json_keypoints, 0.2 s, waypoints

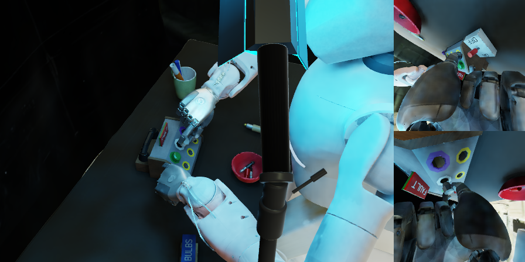R 465 20 96, 27 41 -87, -42 -76 -49, 23, tips -40 -86 196, -38 -116 196, -20 -80 96, 0 -81 91, 19 -87 80. L 435 143 79, 14 -51 -85, 99 9 11, 38, tips -44 77 199, -42 124 199, -19 77 100, 2 78 95, 21 84 84. Camera 150 739 984, 25 -63 -73, -93 -36 0
{"right": {"points": [432.3, -29.2, 200.8, 473.6, 36.4, 106.8, 455.9, 3.9, 85.9], "thumb": [-40.1, -85.8, 195.9], "index": [-37.6, -115.9, 196.0], "middle": [-19.6, -80.3, 96.3], "ring": [0.3, -80.7, 91.0], "little": [18.6, -86.9, 80.2]}, "left": {"points": [418.8, 204.0, 181.3, 464.0, 145.5, 82.3, 406.4, 140.4, 76.1], "thumb": [-44.3, 76.8, 198.7], "index": [-42.2, 124.4, 198.9], "middle": [-19.4, 76.8, 99.8], "ring": [2.4, 77.9, 94.8], "little": [20.5, 83.7, 84.0]}}

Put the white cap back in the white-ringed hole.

{"right": {"points": [431.9, -29.2, 201.2, 471.0, 31.6, 104.3, 458.7, 9.0, 89.7], "index": [-37.3, -115.0, 195.7]}, "left": {"points": [424.7, 217.7, 178.1, 462.9, 162.4, 74.1, 402.3, 154.2, 74.2], "thumb": [-44.0, 77.5, 198.6], "index": [-42.0, 123.8, 198.8], "ring": [2.4, 78.0, 94.7]}}
